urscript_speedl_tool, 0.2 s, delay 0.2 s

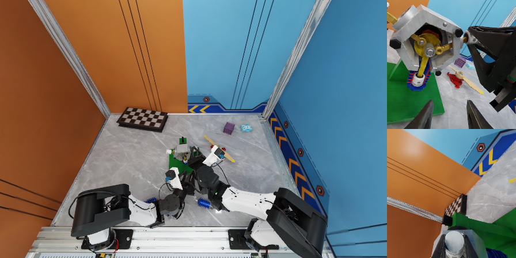R 3 595 373, -22 7 97, 50 87 5, 21. L -27 671 297, 37 5 93, 82 -48 -30, 43. Camera 796, -1 77 64, 100 1 0

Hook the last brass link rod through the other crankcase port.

speedl(in_tool([0.012, 0.001, 0.002, 0.00, 0.00, 0.00]), a=5) # right
rq_move(255) # right
speedl(in_tool([0.000, 0.000, 0.000, 0.00, 0.00, 0.00]), a=5) # left
rq_move(137) # left
